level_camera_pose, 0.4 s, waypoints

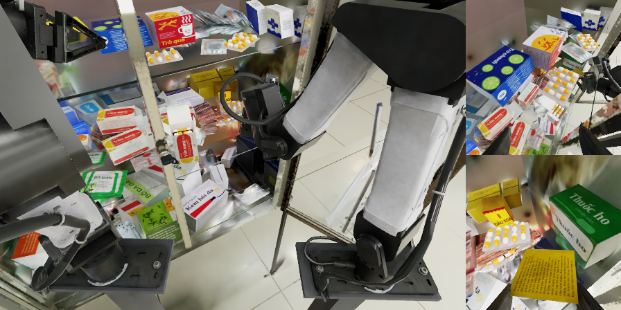R 70 406 557, 1 41 91, 99 12 -7, 58. L -238 153 425, 53 43 73, 82 -3 -58, 65. Camera 482, 0 70 72, 100 0 0
R518601389501541591599512493058 L441538356553543573582497442065

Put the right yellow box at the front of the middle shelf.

R517604390501543590599513493053
